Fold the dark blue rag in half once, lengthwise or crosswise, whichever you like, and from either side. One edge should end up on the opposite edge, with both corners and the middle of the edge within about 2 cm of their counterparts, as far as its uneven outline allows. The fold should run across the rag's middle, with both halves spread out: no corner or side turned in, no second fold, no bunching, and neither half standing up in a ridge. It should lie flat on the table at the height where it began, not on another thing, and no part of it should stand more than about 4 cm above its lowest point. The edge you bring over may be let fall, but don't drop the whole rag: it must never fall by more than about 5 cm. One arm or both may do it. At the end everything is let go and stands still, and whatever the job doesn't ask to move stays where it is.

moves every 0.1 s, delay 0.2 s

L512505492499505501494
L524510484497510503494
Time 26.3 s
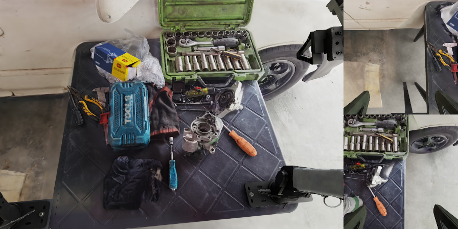C562 R593590340494587549599500513093 L378592322496588547600499509092

L532511478497514504500
L534508475498516505494
L533510473498516505494
L532512474498516505500
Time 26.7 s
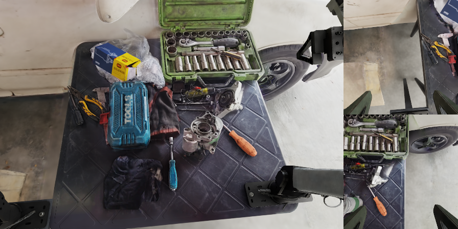C562 R593590340494587549599500513093 L386596318501590544600500498085

L531513474497515506494
L531513475497515506494
L530514475497514505500
L529514475497512505494
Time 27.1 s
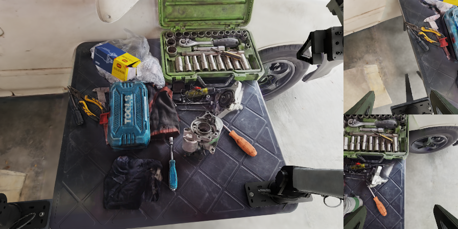C562 R593590340494587549599500513093 L400601309506592539597505475076

L528514475498512505494
L528515477498511505500
L527515477498510504494
L527516478498510504494
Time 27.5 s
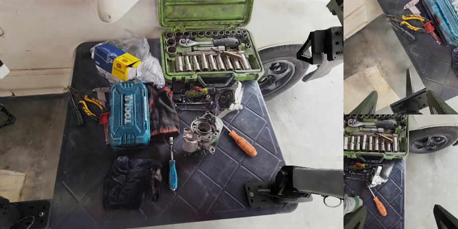C562 R593590340494587549599500513093 L411606302508594534590507458070

L526516478498510504500
L527516479498510504494
L528516480498510503494
L529518482498510503500
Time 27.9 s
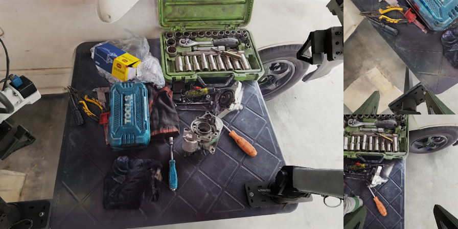C562 R593590340494587549599500513093 L422612293509596528581509441063

L529520482498510504494
L529520482498511504494
L529520482498511504500
L528521482497511504493
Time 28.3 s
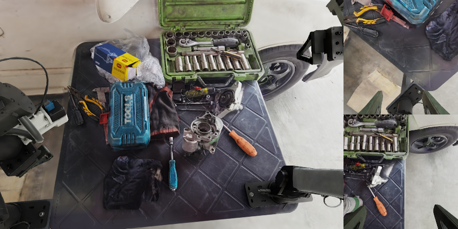C562 R593590340494587549599500513093 L433618286510597522569510428055

L528523481497512504494
L528523481497512504500
L528524480497513504494
L529525479496514504494
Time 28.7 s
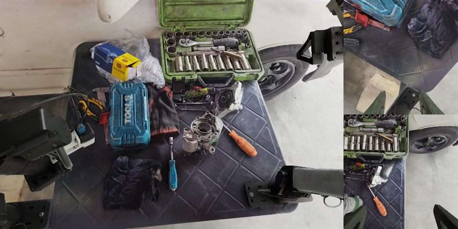C562 R593590340494587549599500513093 L443625280508598518556510418048

L528526478495514504500
L527527478495515504500
L527528478495516504500
L526529478494517504500
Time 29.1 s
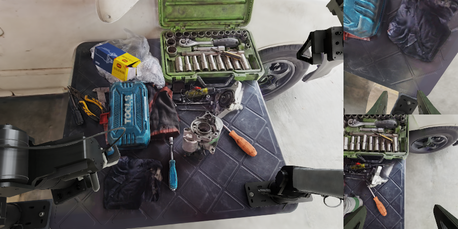C562 R593590340494587549599500513093 L454634274506599514543510410042

L525530478494517505500
L524531478494518505500
L523528480495517504500
L518518485496513501500
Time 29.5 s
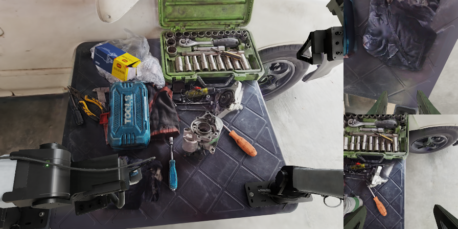C562 R593590340494587549599500513093 L464645267502600508524507403042

L516514488496511500500
L516512489496510499500
L515513489496510500500
L514511490497509500500
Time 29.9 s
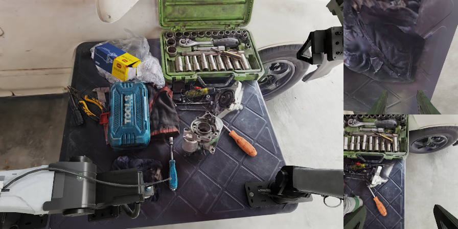C562 R593590340494587549599500513093 L467652264500600505514505401042

L514507492497508499500
L514505493498506499500
L514503493498506498500
L514502493498505498500
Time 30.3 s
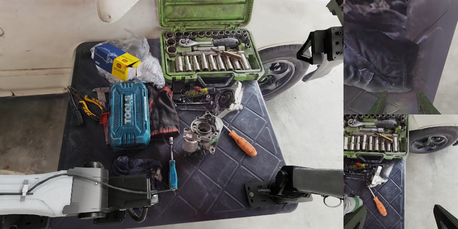C562 R593590340494587549599500513093 L469657262497600503506503400042

L514503494497505498500
L514503494497505498500
L512501494498504497500
L511498495498503497500
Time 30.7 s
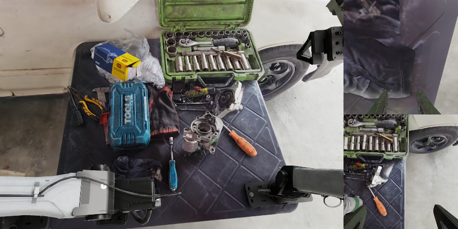C562 R593590340494587549599500513093 L471659261496600502503502400042

L510496496499503497500
L509496496499502497500
L509496497499502497500
L509496497499502497500
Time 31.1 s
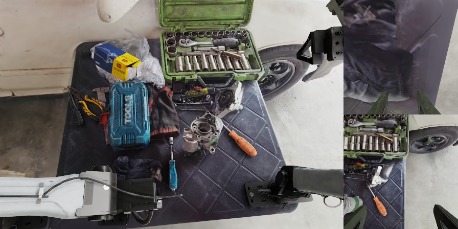C562 R593590340494587549599500513093 L471660260496600501502501400042

L508497497
L505498498
L502500499
hold
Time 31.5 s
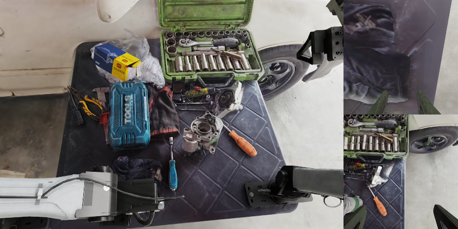C562 R593590340494587549599500513093 L473659260499600501500501400042

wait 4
L502502500
L503505499
L503505499
L502505498500499501500
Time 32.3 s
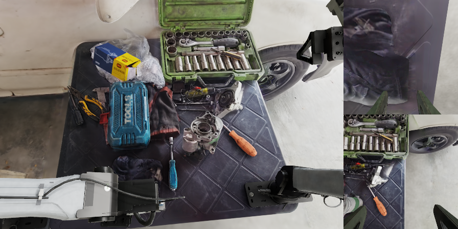C562 R593590340494587549599500513093 L474659260499600500500500400042

L503506498
L503505498
L502505499
L502506499
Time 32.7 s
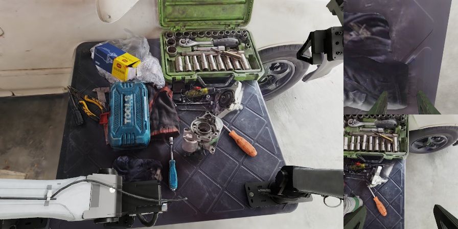C562 R593590340494587549599500513093 L475661259498600500499500400042

L502505499
L500507499
L500508499499497501500
L498507499
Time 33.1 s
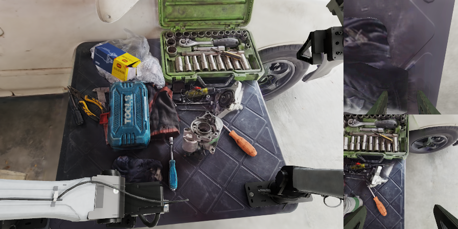C562 R593590340494587549599500513093 L476663259499600500499500400042

L496505499
L497502499
L497502500
L496502500
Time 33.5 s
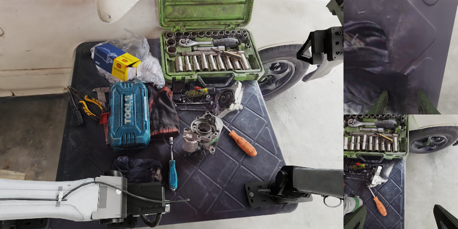C562 R593590340494587549599500513093 L477664259499600500499500400042

L497502500
L497502500
L497502500
L497502500
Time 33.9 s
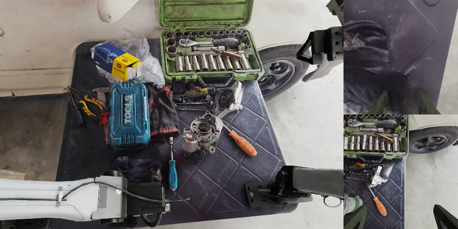C562 R593590340494587549599500513093 L477664259499600500501500400042

L497502500
L497502500
L497502500
L497502500
L497502500
L497501500
L500500500
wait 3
L501499500500500500460
L501497500500500499460
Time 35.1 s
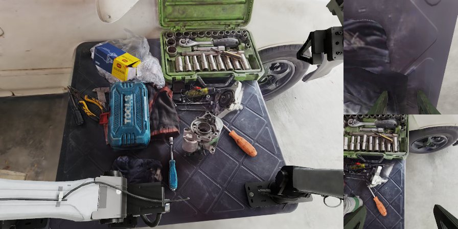C562 R593590340494587549599500513093 L477665259499600500501500400042

L501498498499500499483
L501498499500500500492
L500498499500500500492
L501498499500500499492
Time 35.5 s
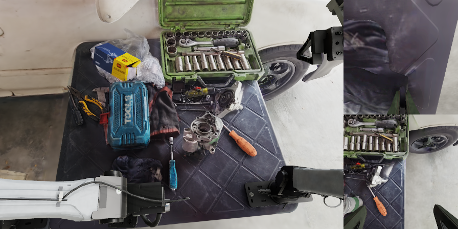C562 R593590340494587549599500513093 L477665259499600500501500400009

L502498500
L501498499
L500498499
L501498500
L501498500
L501498500
L501498500
L501498500
L501498500
L501498500
L501498500
L501498500
L501498500
L501498500
L501498500
L501498500
hold
L501498500
L501498500
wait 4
L500488498501501500492
L500477496502501500492
L504467498500501499492
L510462501498500496492
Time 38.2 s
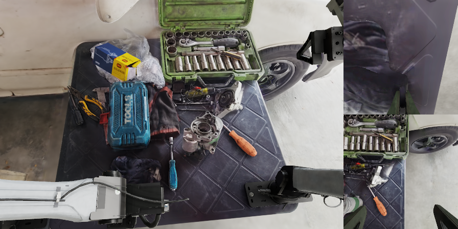C562 R593590340494587549599500513093 L475663258497600500501500400009

L510463506493499496492
L509464508489500497492
L508467515484500497492
L508469519481501496492
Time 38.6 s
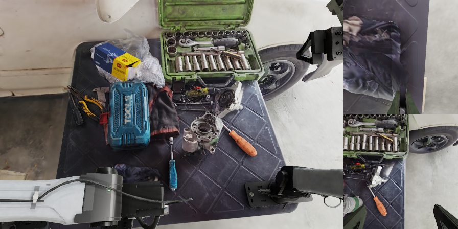C562 R593590340494587549599500513093 L475652257496600496501496400009

L508477524478502496492
L509485526477503496492
L509500529477504497492
L508510529478505498492
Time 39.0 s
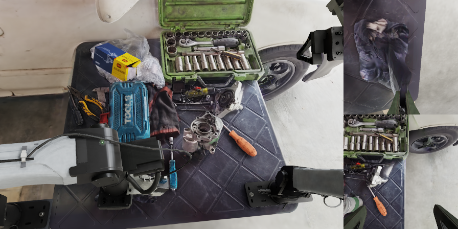C562 R593590340494587549599500513093 L475640265499598478505478402009

L508518528479505497492
L508521527481505496492
L507517517486505496492
L506518514489504496492
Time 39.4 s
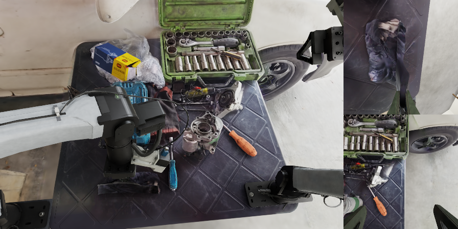C562 R593590340494587549599500513093 L476642275498591459505459409009

L505518513491503497492
L504520515492502498492
L503517512493501499492
L503516510495501499492
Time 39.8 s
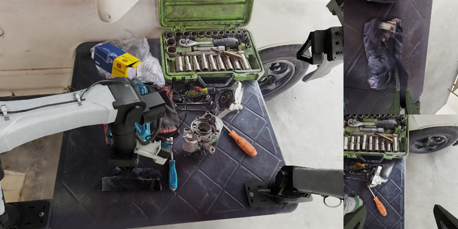C562 R593590340494587549599500513093 L477646280499587450502450413009

L503514509496501499492
L503515510497501499492
L502516510497501500492
L503516510
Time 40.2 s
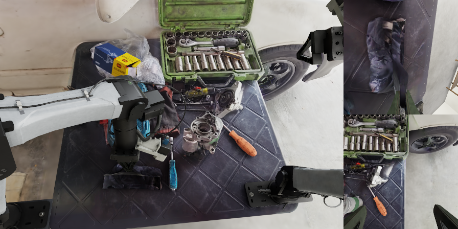C562 R593590340494587549599500513093 L477649282499585448501448415009

L503517510
L502517511
L502515510
L502512508
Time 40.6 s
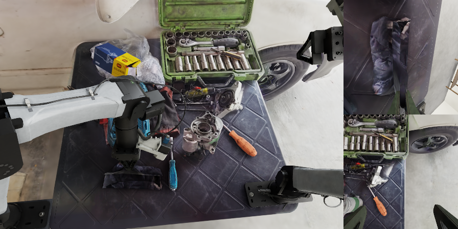C562 R593590340494587549599500513093 L477651283498585447500447415009

L503511507
L503510507
L503510506
L502511506
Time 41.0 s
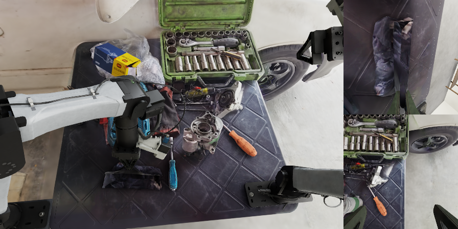C562 R593590340494587549599500513093 L477652284499584446500446416009

L501509504
L501505503
L501501501
hold
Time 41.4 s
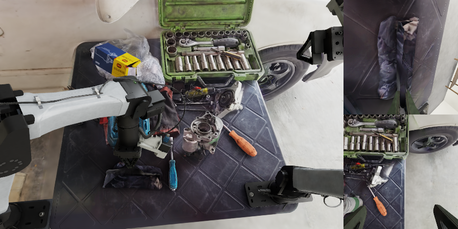C562 R593590340494587549599500513093 L477655285498584446501446416009

hold
hold
L501500500499499499514
L501500500500499500512
L500500500500499500509
